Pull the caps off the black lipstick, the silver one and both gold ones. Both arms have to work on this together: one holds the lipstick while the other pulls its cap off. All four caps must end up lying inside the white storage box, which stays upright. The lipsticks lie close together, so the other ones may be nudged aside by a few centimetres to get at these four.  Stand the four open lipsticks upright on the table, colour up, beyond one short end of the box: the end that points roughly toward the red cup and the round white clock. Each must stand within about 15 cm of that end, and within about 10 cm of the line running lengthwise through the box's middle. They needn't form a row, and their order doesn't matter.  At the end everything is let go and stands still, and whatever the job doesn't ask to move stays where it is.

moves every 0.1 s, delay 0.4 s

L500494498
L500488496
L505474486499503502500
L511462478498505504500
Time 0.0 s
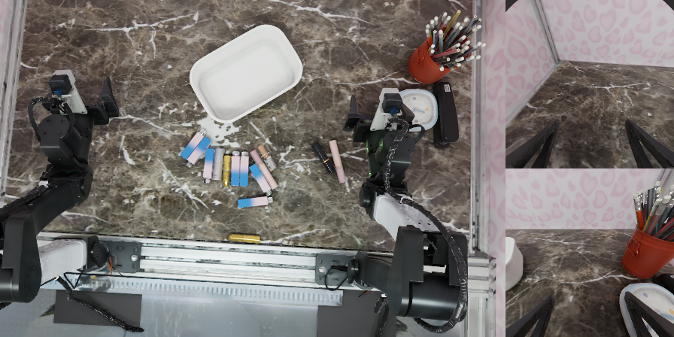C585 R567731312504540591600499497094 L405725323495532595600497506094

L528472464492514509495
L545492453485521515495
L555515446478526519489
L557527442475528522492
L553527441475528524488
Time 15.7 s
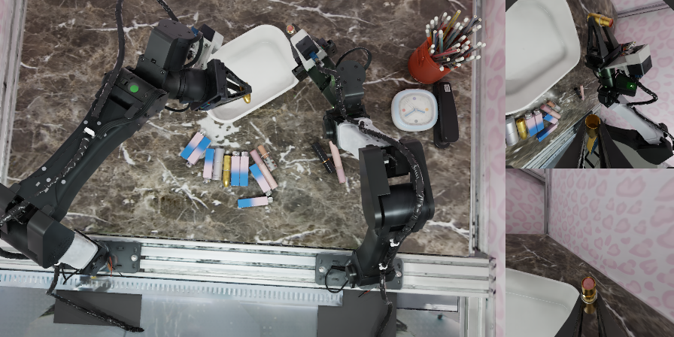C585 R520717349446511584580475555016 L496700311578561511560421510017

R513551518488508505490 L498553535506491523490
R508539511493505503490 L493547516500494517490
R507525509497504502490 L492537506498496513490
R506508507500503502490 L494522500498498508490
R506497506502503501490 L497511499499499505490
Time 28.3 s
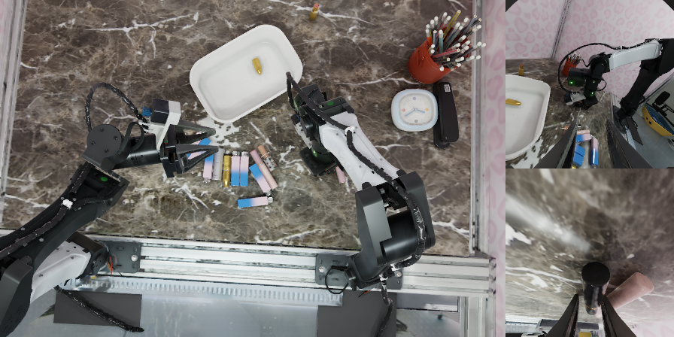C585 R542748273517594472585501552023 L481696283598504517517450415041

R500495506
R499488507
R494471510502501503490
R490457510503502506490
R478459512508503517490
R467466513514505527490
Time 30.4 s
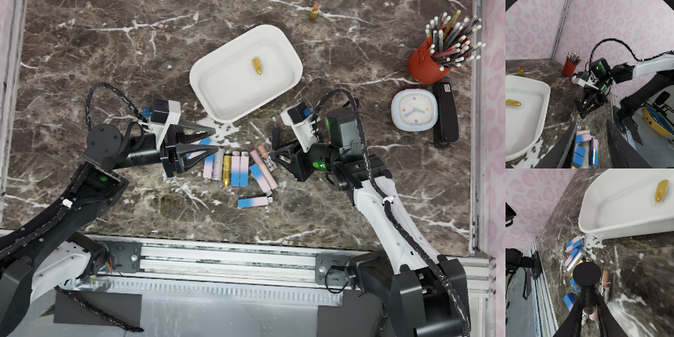C585 R508728280421559516556560557018 L481695284598504517517450415041

R480448485525489531490 L532504497499508501500
R487453486522491524490 L518503497499505500500
R492458489520493518490 L510505498499503500500
R496463492517495513490 L504508497
R498472494514496508490 L504507497
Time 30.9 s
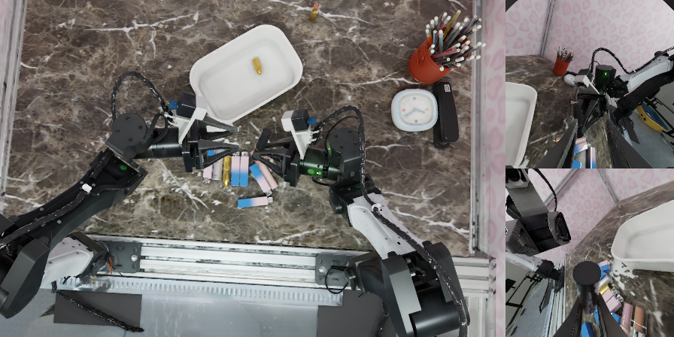C585 R499718279404522520529565570018 L492695283600505507509449414041

R498481494510497505490 L504507497
R499487494508497503490 L503507497
R499489495507498503490 L503507497
R499489495507498503490 L503506497
R499489496507498503490 L503506497
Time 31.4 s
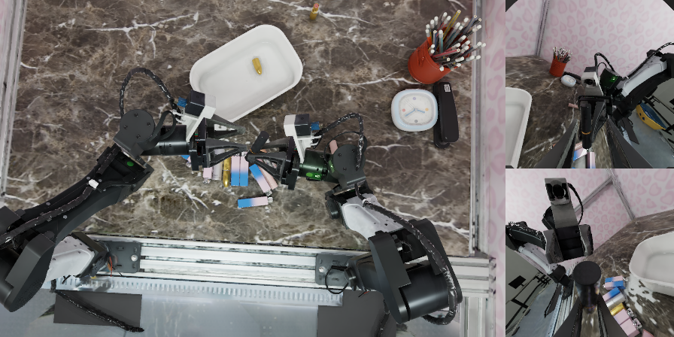C585 R496710278402504517516560578018 L495695284600505505507449414041

R499490496507498503490 L503506497
R500490496507498503490 L504506497
R500491496507498502490 L503506497
R500492496507498502490 L503506497
R500492496507498502490 L503505497
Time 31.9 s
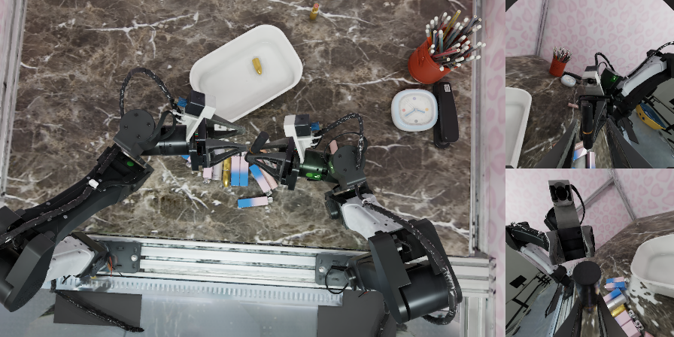C585 R496709277402503517516560579018 L495695284600505505506449414041

R500492496506498502490 L503505497
R500492496506499502490 L503505497
R500492496507499502490 L503505497
R500492496506499502490 L502505498
R500492497507499502490 L502504498
R499491497507499502490 L501503499
R499491497507499502490 L500502499
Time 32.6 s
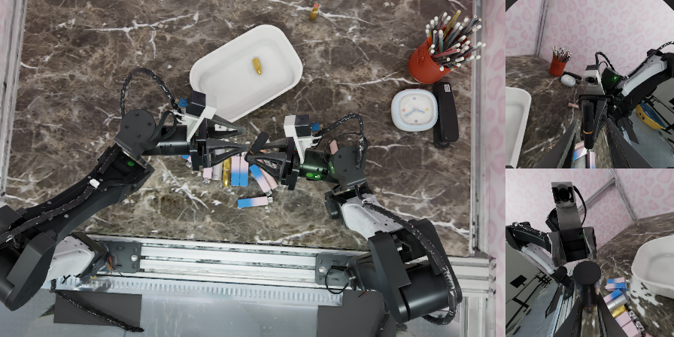C585 R496709277401503517515559579018 L495695283600505504506449414041

R499491497507499502490 L500502499
R500491497507499502490 L500502499
R500491497507499502490 L500502499
R500492498506499502490 L500503499
R500492497506499502490 L500502499
R500492497506499502490 L500502499
R500493497506499502490 L500502499
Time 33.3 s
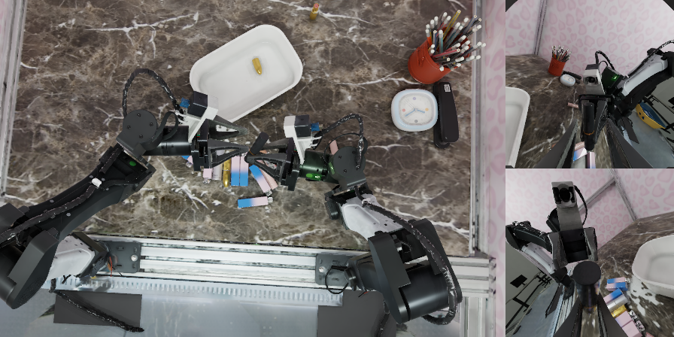C585 R496709277401503516515559579018 L496696283600505504506449414041

R500493497506499502490 L500502499
R500493498505499502490 L500503499
R500494498505499501490 L500502499
R500494498505499501490 L500502499
R500494498505499501490 L500502499
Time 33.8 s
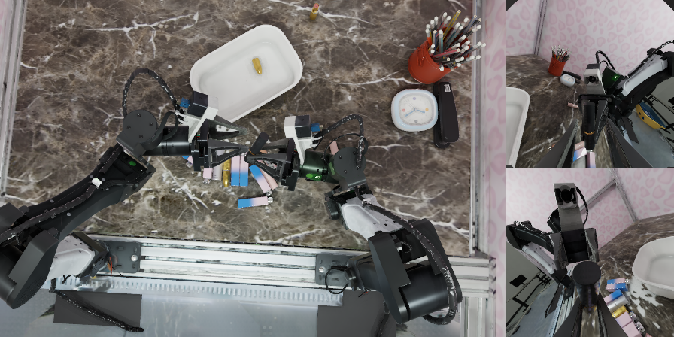C585 R496708277401502516515559580018 L496696283600505504506449414041

R500494498505499501490 L500502499
R500497499502499501490 L503503499
R500500500500500500490 L505504499
L511506501
L516506503499499501500
L519505506
L520502508500497500500
R500498500 L516500509501496500500
